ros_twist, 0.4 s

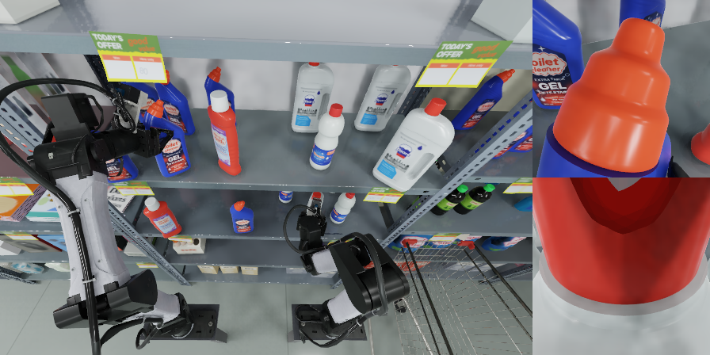R 360 -211 161, 91 -29 -31, -28 -96 7, 45. L 373 255 533, 83 -38 -40, -39 -92 4, 54. Camera -70 -11 898, 63 -2 -78, 0 -100 2

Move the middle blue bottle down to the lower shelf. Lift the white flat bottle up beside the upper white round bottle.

right_twist: {linear: {x: -0.202, y: 0.036, z: 0.037}, angular: {x: -0.03, y: 0.12, z: 0.00}}
right_gripper: {position: 0.000}
left_twist: {linear: {x: -0.131, y: -0.014, z: -0.009}, angular: {x: -0.01, y: 0.11, z: 0.11}}
left_gripper: {position: 0.000}
